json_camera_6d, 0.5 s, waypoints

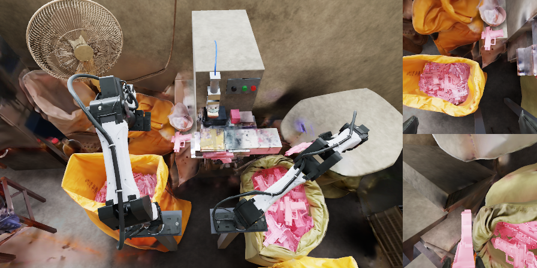R 551 48 1056, -22 5 97, 36 93 3, 19. L -236 -36 755, -4 7 100, 100 0 4, 92. Camera 888, 1 -55 -84
{"right": {"position": [0.551, 0.048, 1.056], "rotation": [0.908, -0.355, 0.224, 0.357, 0.934, 0.033], "gripper": 0.019}, "left": {"position": [-0.236, -0.036, 0.755], "rotation": [-0.003, -0.998, 0.070, 0.999, 0.000, 0.040], "gripper": 0.092}}

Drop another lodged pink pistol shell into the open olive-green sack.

{"right": {"position": [0.530, 0.144, 1.076], "rotation": [0.772, -0.484, 0.411, 0.447, 0.874, 0.191], "gripper": 0.000}, "left": {"position": [-0.236, -0.037, 0.755], "rotation": [-0.003, -0.998, 0.069, 0.999, 0.000, 0.040], "gripper": 0.092}}
